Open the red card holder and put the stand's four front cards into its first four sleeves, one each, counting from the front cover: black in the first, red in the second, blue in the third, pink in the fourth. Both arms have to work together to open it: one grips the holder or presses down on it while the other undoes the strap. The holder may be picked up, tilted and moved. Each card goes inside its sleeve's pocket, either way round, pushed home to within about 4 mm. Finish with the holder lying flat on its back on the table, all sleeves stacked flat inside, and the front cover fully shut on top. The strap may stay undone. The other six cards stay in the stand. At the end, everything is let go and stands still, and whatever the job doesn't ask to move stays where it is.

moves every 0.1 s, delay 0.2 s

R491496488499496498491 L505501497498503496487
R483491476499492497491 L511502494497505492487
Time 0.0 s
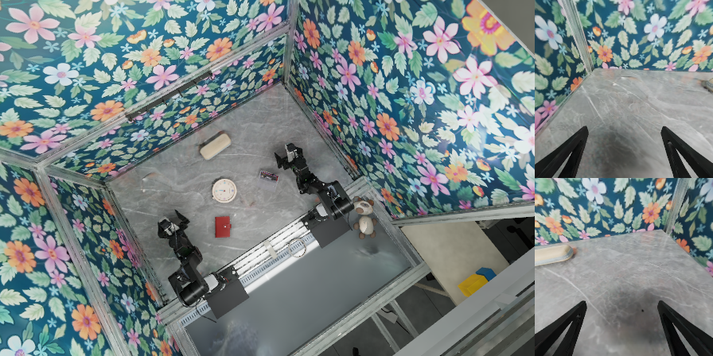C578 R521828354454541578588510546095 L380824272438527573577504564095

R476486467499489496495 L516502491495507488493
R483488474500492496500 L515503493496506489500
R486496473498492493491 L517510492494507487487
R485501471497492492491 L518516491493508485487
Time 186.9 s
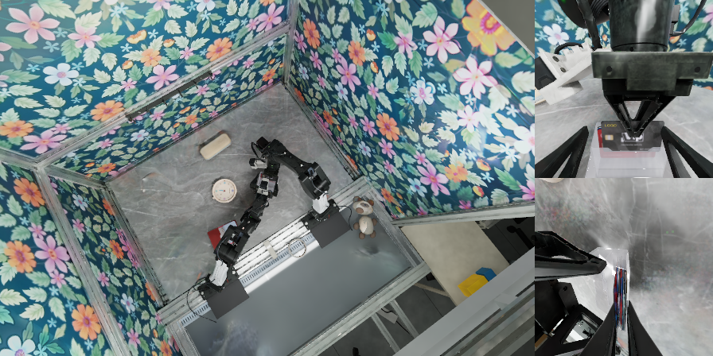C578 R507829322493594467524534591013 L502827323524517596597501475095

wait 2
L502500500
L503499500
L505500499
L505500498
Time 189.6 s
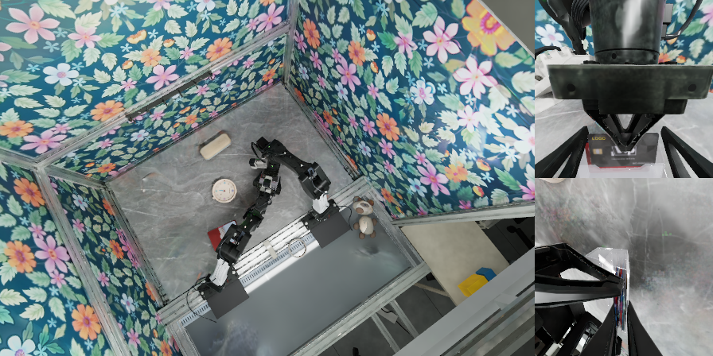C578 R507829321493594467524534591013 L506827325525516595597501474095

L500499500500500500495
L500499500500500500492
L500499500500500500492
L500499500500500500492
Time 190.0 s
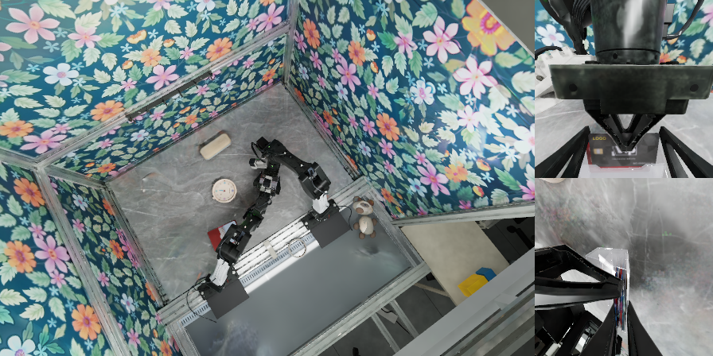C578 R507829321493594467524534591013 L506827325525516595597501475089

L501499500500500500493
L501499500500500500495
L500499500500500500495
L500499500500500500506
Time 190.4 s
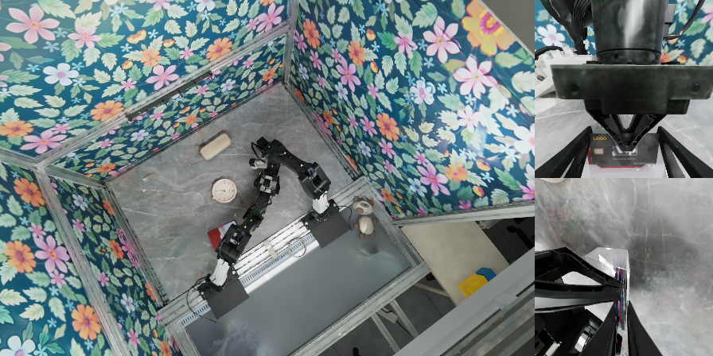C578 R507829321493594467524534591013 L505827325525516596597502475085

hold
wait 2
R500500500500500500514
R500500500500500500511
R500500500500500500507
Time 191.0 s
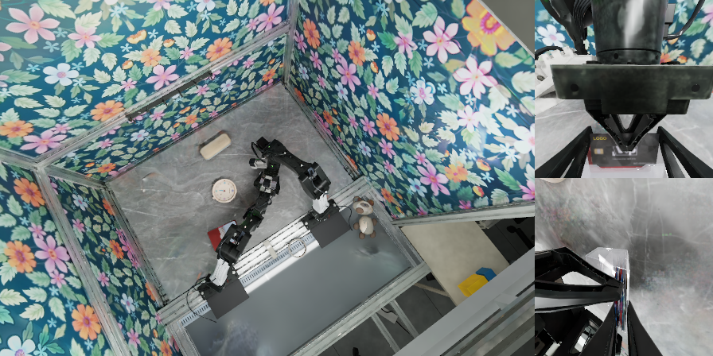C578 R507829321493594467524534591015 L505827325525516596597502475085

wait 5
R500497501 L500496501
R501493502 L500493502
R501490503 L500491503
R501487504 L501488503
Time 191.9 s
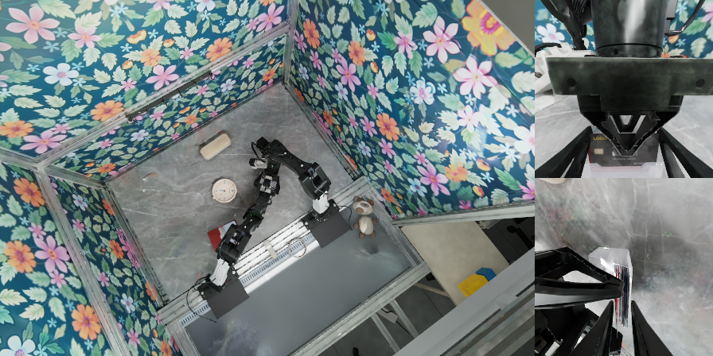C578 R507829321493594467524534591025 L505827325525517595597502475085

R500486504 L501485503
R500488502 L501483503
R500489500 L501482503
R499489500 L500482502502500498500
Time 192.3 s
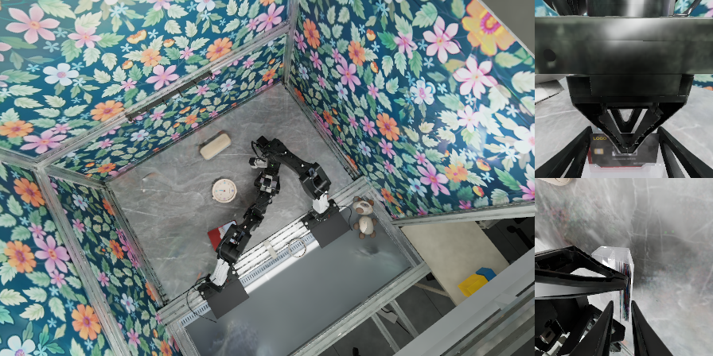C578 R508827322493594467524534591025 L506828326524518595597502475085

R499490500 L500482502503500498500
R498491501 L500484501503500498500
R499493502 L500484501503500498500
R498494502 L500484501503500498500
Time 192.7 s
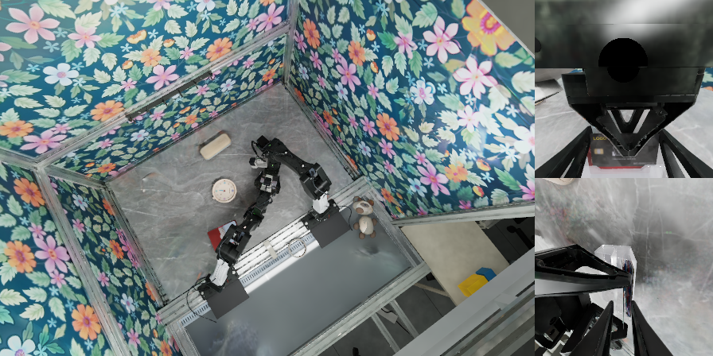C578 R508826321494594466524534591025 L506827326524519595597502475085

R498494502 L500485501
R498494502 L500490501
R499495502 L500496501
R499497501
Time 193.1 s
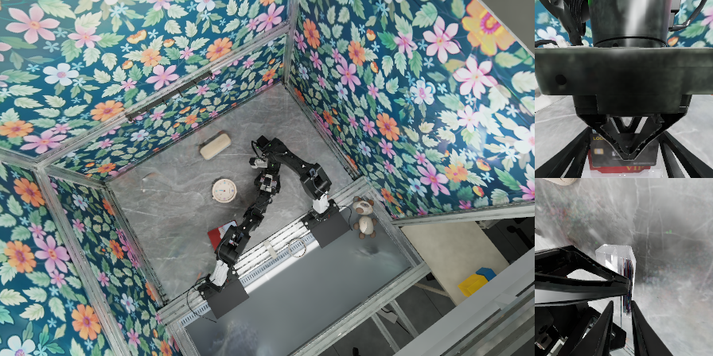C578 R508825321493594466524534591025 L506824326525516596597502475085

hold
hold
hold
hold
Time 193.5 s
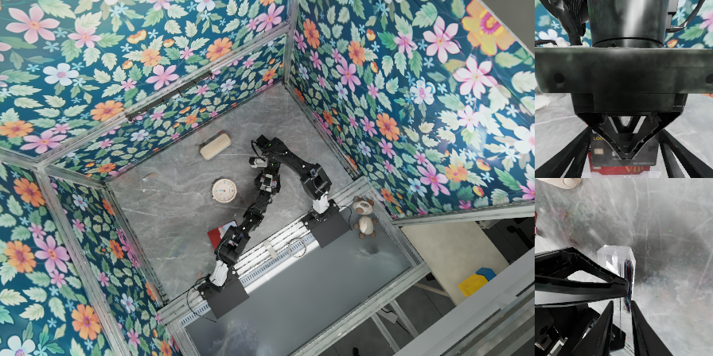C578 R508824322493594467524534591025 L506823326525516596597502475085

R500501499
R499501498
R499502498
R500502498
R500502498500501500495
R500502498500501500495
R500503498500500499492
R500504498499500499492
R500504498499500499492
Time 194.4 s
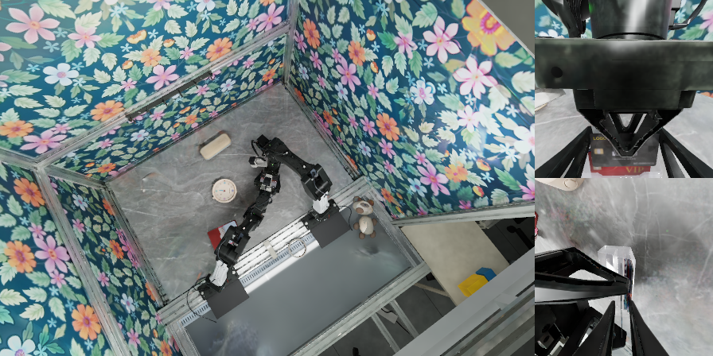C578 R507823322492594467524534591019 L506823326525516596597501475085

R500504499499500499494
R500504499499500499495
R500504499499500499495
R501504499499500499495 L500502500
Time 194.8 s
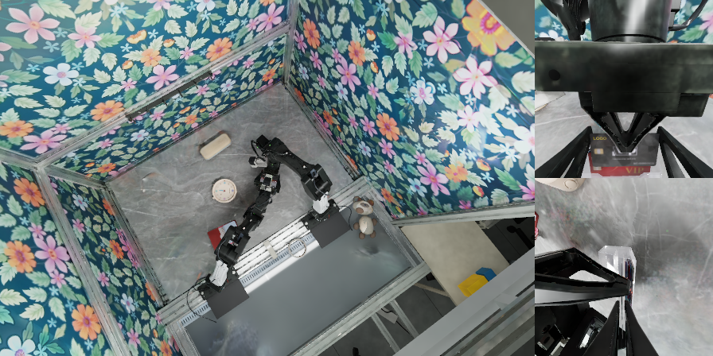C578 R507823322492594467524533591007 L506823326525515596597501475085

R501504499
R501503499 L500502500
R501503499
R501503499
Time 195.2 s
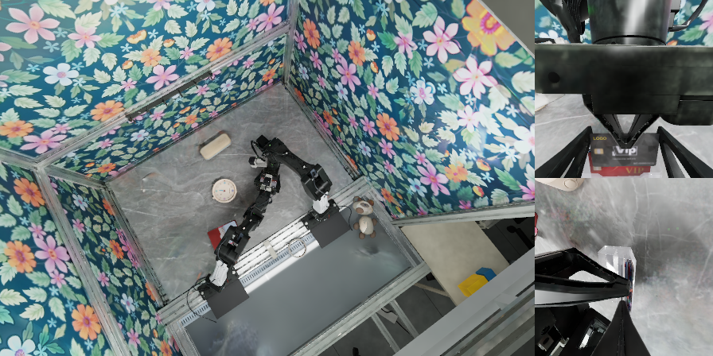C578 R507824322493594468524533591000 L506823326525515596597501475085

R501503499499500500506
R501502499
R501502499
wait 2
R501499499
